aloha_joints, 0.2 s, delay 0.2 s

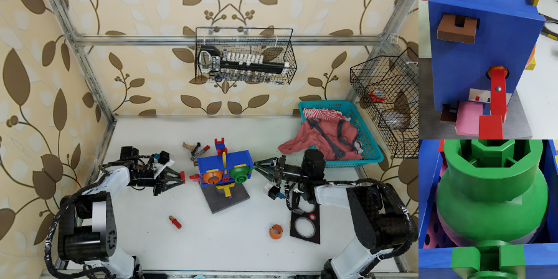R joints 8 97 38 45 -62 -95, 353 -102 161, 32 94 -10, 16 5 99, 16. L joints 5 91 54 -40 70 65, 302 170 157, 15 -93 -33, -96 -22 17, 18. Camera -120 54 893, 63 2 -78, 1 -100 -2
[0.092, 1.591, 0.941, -0.697, 1.229, 1.142, 0.19, 0.147, 1.699, 0.660, 0.790, -1.080, -1.665, 0.17]

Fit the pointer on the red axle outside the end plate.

[0.086, 1.586, 0.930, -0.662, 1.287, 1.134, 0.00, 0.147, 1.699, 0.660, 0.790, -1.080, -1.665, 0.14]
